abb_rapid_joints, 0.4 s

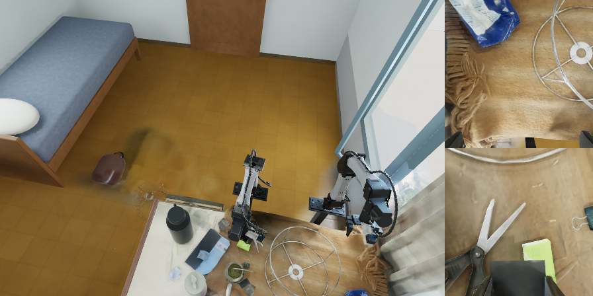R joints -5 94 63 -51 -23 -72, 316 -194 77, 16 37 -91, 93 -37 2, 43. L joints 13 76 97 -84 6 12, 271 275 305, 47 0 -88, 0 -100 -1, 93. Camera 787 -227 1500, -58 -13 -81, -22 97 0
T_ROB_R: MoveAbsJ [-5.3,94.0,62.8,-50.9,-22.7,-72.4], vmax, fine, tool0;
T_ROB_R: g_MoveTo 42.9;
T_ROB_L: MoveAbsJ [13.1,75.8,97.3,-83.8,5.8,11.8], vmax, fine, tool0;
T_ROB_L: g_MoveTo 93.2;

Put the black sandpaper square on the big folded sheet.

T_ROB_R: MoveAbsJ [-14.1,95.0,66.4,-50.9,-22.0,-66.2], vmax, fine, tool0;
T_ROB_R: g_MoveTo 41.4;
